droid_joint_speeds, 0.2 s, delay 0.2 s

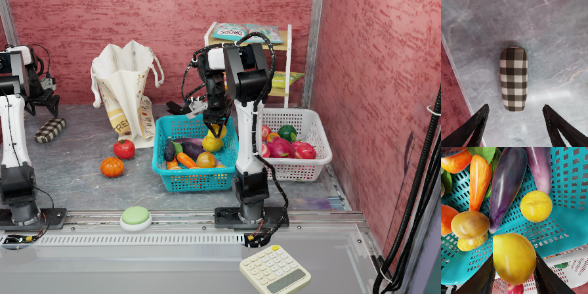R joints 19 96 78 -70 5 -52, 297 -222 124, 7 -9 -99, 94 -32 9, 53. L joints 15 132 120 -67 6 24, 484 411 95, 21 -5 -98, -18 -98 1, 84. Camera -861 -207 761, 86 -1 -52, -1 -100 0

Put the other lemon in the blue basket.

[0.00, 0.04, -0.14, 0.21, -0.01, -0.01, 0.51, 0.00, 0.00, 0.00, 0.00, 0.00, 0.00, 0.12]
